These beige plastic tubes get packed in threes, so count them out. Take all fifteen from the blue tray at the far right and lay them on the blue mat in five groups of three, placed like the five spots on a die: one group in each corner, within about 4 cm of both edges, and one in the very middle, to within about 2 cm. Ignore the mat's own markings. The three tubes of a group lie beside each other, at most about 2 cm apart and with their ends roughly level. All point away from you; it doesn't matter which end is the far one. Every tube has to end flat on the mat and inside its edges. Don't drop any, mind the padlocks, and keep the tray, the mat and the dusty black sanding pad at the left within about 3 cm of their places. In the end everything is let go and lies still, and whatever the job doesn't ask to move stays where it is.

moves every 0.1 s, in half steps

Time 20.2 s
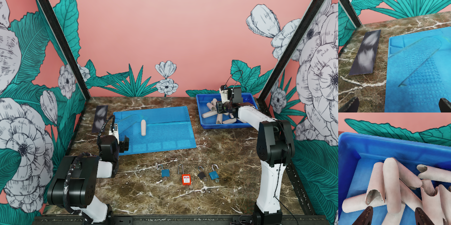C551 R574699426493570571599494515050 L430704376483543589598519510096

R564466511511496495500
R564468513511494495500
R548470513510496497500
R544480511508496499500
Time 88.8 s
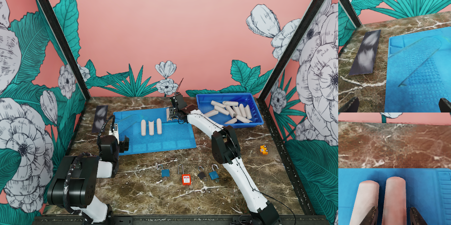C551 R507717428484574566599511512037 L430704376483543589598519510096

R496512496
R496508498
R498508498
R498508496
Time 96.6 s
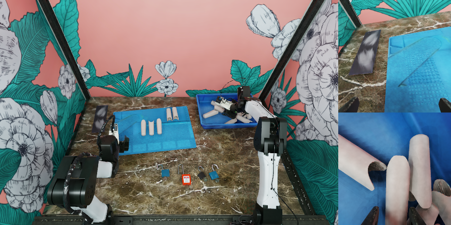C551 R582717430472583548551470581036 L430704376483543589598519510096

R507526493494502501500
R507530493494502501500
R505530491494502501500
R503524494
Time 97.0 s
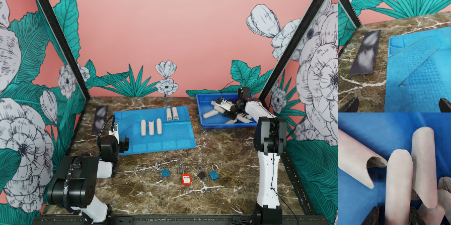C551 R583720429472584547552472581036 L430704376483543589598519510096

R503520494
R503520494
R503520494496500498473
R503520494494500499473
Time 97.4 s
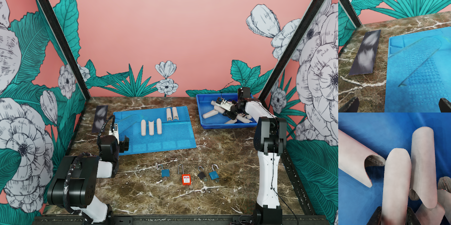C551 R583720429472583547552472581027 L430704376483543589598519510096

R501520494494500501483
R501520492494500499484
R501520492494500499484
R501520490
R501520490
R501520490
R501520490
R501520490
R501520490
R501520490
R501520490
R501520490
R501520490
R501518492
R501518492
R501518492
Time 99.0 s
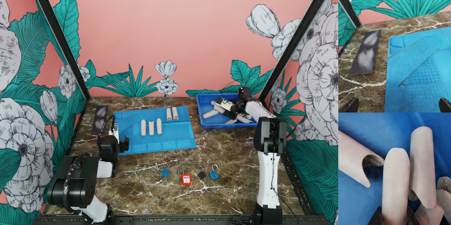C551 R583720430471583547552472581026 L430704376483543589598519510096

R503518492
R503518492
R503518492
R503518492
R503518492
R503516492
R504484496502502498490
R504452502508502497490
R505410507512504499490
R503366512514508500490
R477334511511522507490
R476340515515520506490
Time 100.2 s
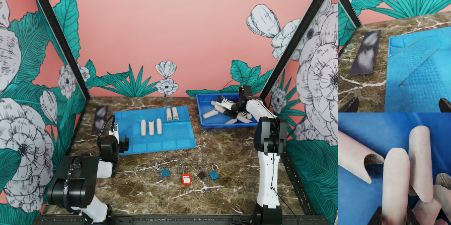C551 R583716429473585545555475580026 L430704376483543589598519510096

R478354519519516506490
R460346517517522510490
R443356515516530514490
R449366516517526512490
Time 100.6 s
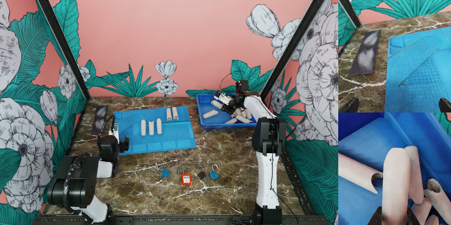C551 R577708429474585546562478575026 L430704376483543589598519510096

R435370511518528514490
R433374512518532516490
R427374510516536518490
R417372510518538520490
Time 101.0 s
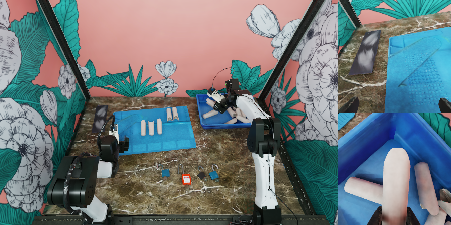C551 R565706428476585546572483568026 L430704376483543589598519510096

R413372510519538522490
R413372512521540524490
R415372514521542526490
R419370517523542526490
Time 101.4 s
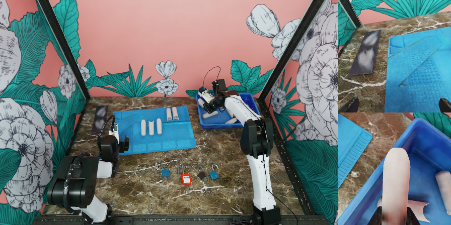C551 R551705426479586547582490556026 L430704376483543589598519510096

R444370522525532521490
R434376520525530523490
R427388516521532524490
R423402513517536526490
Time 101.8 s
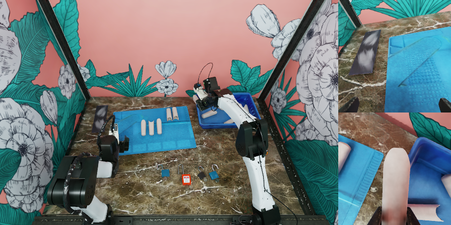C551 R541698426479583552589494545026 L430704376483543589598519510096

R411416510515536526490
R408444506511538527490
R414468504507538525490
R430494502503540526490
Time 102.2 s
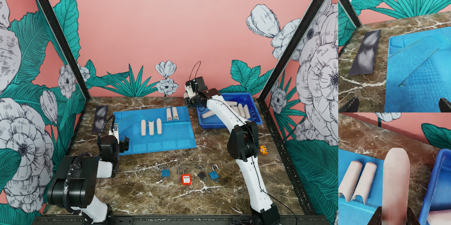C551 R525696424479581554594502533026 L430704376483543589598519510096

R444500504505540526490
R459496511507538525490
R474494517508532521490
R484494522510526517490
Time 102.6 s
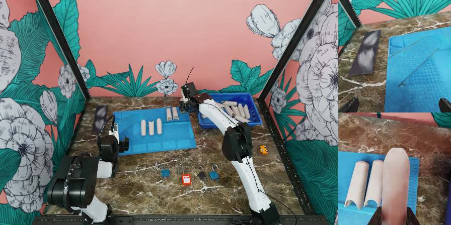C551 R519704422482583552598510519026 L430704376483543589598519510096

R490494521510520513490
R492490519511516511490
R490482521511512509490
R488476521513510509490
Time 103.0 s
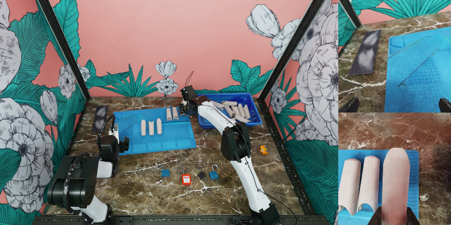C551 R520710421484585550599511513026 L430704376483543589598519510096

R486472522513508509490
R486464522515506508490
R486462522517506508490
R486462522517504506490
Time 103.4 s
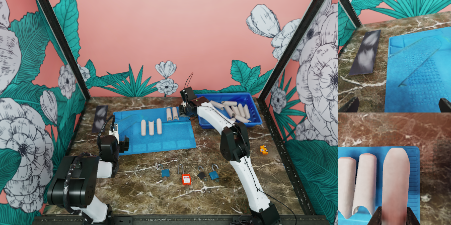C551 R520712421485586549599511511026 L430704376483543589598519510096

R486462522515504506490
R486458522515504506490
R486456522517504508490
R486450522517504508490
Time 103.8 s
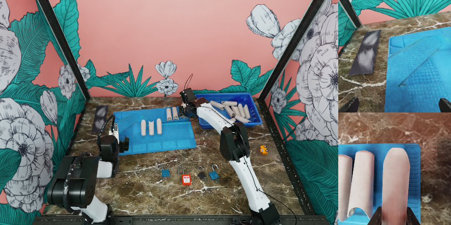C551 R520714421486586549599510511026 L430704376483543589598519510096

R485446524517504508490
R486444522517504508490
R487444524517504508490
R485444524517504508490
R485444524517504508490
R484444522517504508490
